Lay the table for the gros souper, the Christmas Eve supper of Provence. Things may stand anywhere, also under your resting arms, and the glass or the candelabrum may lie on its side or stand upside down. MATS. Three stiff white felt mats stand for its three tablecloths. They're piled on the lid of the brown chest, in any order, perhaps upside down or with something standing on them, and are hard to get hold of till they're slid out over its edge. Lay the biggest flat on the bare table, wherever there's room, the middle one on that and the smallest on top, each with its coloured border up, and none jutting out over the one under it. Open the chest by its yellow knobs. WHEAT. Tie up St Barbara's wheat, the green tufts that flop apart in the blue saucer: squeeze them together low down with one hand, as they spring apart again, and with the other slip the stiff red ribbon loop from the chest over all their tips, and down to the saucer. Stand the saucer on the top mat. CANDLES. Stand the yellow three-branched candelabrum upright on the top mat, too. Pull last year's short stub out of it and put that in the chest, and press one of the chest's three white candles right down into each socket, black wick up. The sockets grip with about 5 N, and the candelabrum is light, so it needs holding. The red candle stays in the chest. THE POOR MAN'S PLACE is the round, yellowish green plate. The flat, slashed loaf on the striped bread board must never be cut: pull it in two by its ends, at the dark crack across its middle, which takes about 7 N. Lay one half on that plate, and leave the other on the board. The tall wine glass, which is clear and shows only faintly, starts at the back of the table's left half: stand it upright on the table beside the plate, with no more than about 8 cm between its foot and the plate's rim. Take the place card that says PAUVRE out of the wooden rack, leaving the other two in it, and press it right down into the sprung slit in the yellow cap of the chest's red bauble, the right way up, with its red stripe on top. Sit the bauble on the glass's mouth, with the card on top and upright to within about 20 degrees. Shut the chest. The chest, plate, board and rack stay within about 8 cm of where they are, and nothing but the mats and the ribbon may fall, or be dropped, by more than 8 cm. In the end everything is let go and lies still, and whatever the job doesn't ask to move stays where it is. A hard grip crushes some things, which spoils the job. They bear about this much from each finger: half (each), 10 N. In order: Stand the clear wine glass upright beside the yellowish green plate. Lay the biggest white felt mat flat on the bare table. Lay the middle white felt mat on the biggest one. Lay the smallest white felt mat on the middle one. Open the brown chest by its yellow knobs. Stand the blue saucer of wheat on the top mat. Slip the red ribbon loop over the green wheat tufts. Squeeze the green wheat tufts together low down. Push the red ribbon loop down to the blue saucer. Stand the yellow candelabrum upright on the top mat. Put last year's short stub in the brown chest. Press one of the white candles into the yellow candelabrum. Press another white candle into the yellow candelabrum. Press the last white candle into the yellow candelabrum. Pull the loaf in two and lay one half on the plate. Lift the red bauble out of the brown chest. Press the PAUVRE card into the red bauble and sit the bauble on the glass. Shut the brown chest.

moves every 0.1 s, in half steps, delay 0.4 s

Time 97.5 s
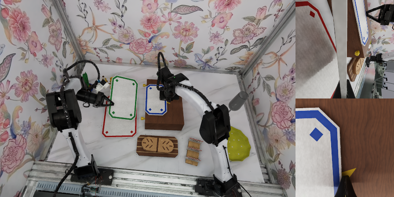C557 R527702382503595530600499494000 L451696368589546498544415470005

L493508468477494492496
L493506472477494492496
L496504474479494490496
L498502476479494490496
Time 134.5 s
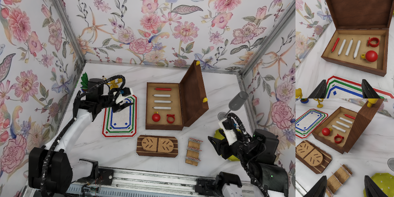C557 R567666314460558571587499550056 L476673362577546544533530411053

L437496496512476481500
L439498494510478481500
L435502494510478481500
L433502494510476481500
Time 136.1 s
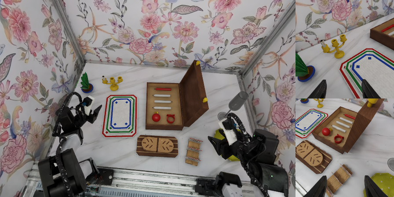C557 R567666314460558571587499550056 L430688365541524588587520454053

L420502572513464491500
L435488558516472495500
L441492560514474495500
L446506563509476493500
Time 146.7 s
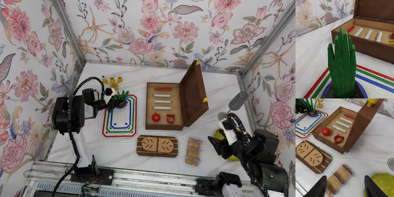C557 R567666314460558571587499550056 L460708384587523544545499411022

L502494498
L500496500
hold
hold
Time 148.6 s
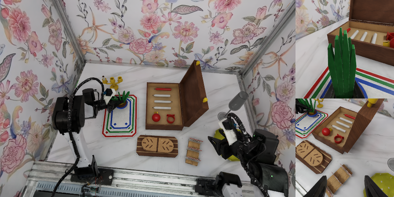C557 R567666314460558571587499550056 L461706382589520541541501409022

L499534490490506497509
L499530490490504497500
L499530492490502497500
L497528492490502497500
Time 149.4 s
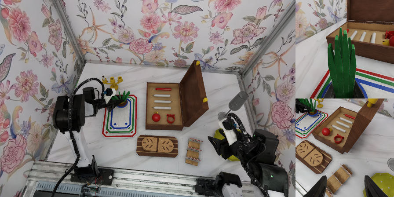C557 R567666314460558571587499550056 L461706383591519538537505407023

L498506498
L498506498
L498504500
L498504500498498500517
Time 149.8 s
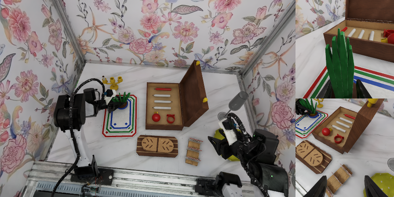C557 R567666314460558571587499550056 L462709382591519536536502407036

L498504500498498500517
L498504500498498500509
hold
hold
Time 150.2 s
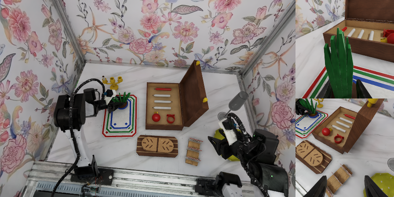C557 R567666314460558571587499550056 L462709382591519535536501407040

hold
L490494497
L479486492
L466470485
L458452480
L460428478506504499500
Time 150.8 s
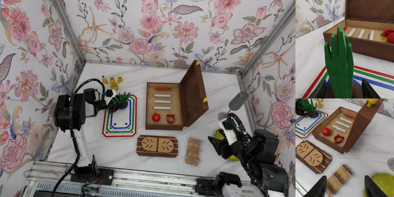C557 R567666314460558571587499550056 L461709382591520535536501407053

L462416477508506499500
L469412473506508497500
L475412468504508498500
L485408465498506498500
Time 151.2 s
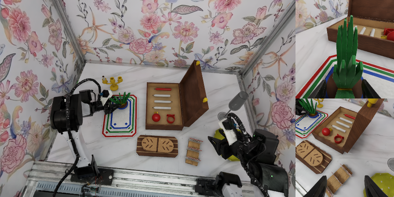C557 R567666314460558571587499550056 L455709381590522538539497408053

L491402465496504498500
L510398461488500505500
L522396460481494512500
L549410459472488521500
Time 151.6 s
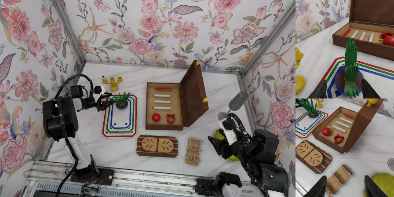C557 R567666314460558571587499550056 L448699380590522539540501408053

L565422464464482527500
L584450470462478528500
L582472476464474525500
L567488484468470523500
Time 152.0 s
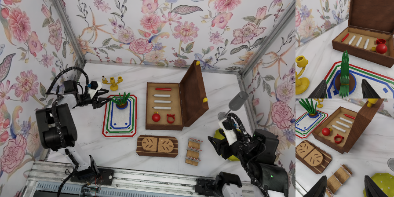C557 R567666314460558571587499550056 L447684376588527539541499409053

L563498488472468523505
L566498492476466522505
L572494491482466522500
L544488500491472515500
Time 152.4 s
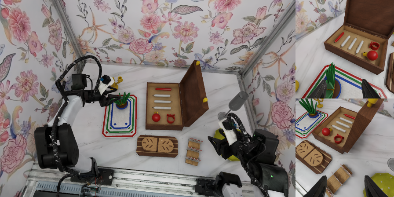C557 R567666314460558571587499550056 L462675371582543538546492411053

L543480504495470514500
L549474508497468514500
L573466503497468516500
L553460507501474512500
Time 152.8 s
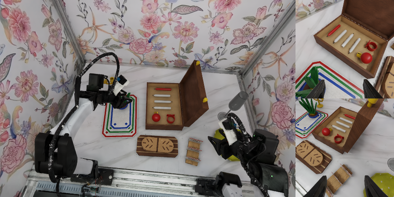C557 R567666314460558571587499550056 L474677367574556537554485417057

L547468512499468512500
L549484510493464515500
L568490502492464517500
L574492497490462517500
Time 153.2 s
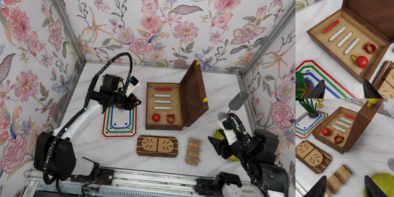C557 R567666314460558571587499550056 L486677365564565539562485423057

L566494498492456517500
L554498499491456515500
L550510495491454515505
L548518494492454517505
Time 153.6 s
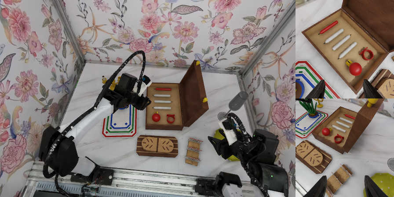C557 R567666314460558571587499550056 L496676364556571542570486430057

L543520492493456515500
L541530488495458514500
L537536487495458512500
L539540486495458512500
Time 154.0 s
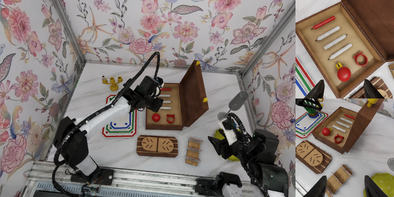C557 R567666314460558571587499550056 L510680361542580543582487444060

L539546484495460512500
L535546483497462510500
L527542484499466510500
L519530488501470508500
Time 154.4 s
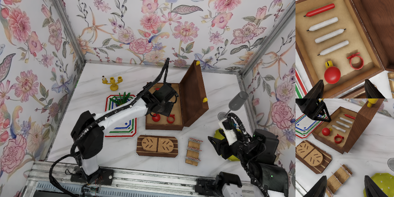C557 R567666314460558571587499550056 L520688358528586543590491458061

L515520493503474508500
L512512495505478506500
L510510495505482506500
L507508493505486506500
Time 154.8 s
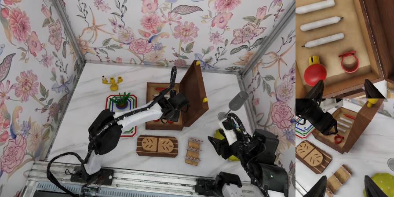C557 R567666314460558571587499550056 L527699354517590540596494472061

L506504495507488507500
L506502495507490507500
L504500498507492507500
L500496498507494505500
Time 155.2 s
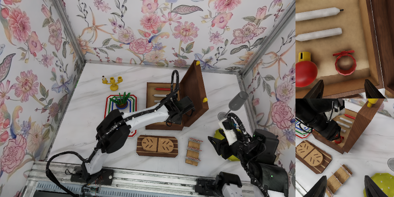C557 R567666314460558571587499550056 L530704353512591539598495481061

L500496498507494505500
L502498498507492507500
L502498498507494507500
L500496498507496507500
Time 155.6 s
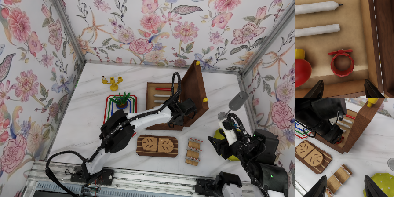C557 R567666314460558571587499550056 L531707352510592539599496484061

L494490499509496507500
L494486501509498505500
L494486501509498505500
L496486500509498505500
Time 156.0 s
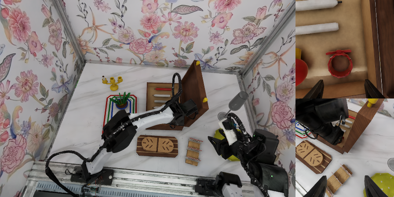C557 R567666314460558571587499550056 L532708352509592538599496487061

L496488500507498505500
L498488500506498503500
L498492502
L496498500
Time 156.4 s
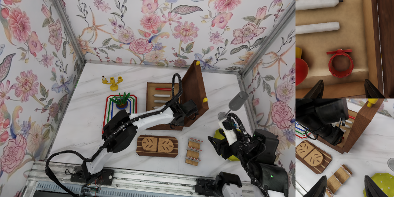C557 R567666314460558571587499550056 L532708352508592539599496487061

hold
hold
hold
L501510506
